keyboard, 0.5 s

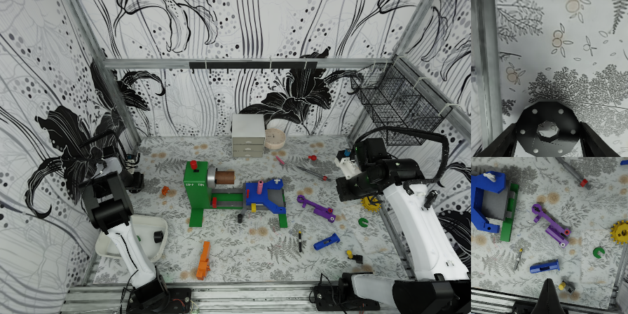R 344 634 384, -6 94 34, 98 0 17, 0. L -445 854 546, 0 97 24, 100 -1 6, 62. Camera 884, 0 77 64, 100 0 0

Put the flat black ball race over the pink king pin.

L> f3 s1 x14
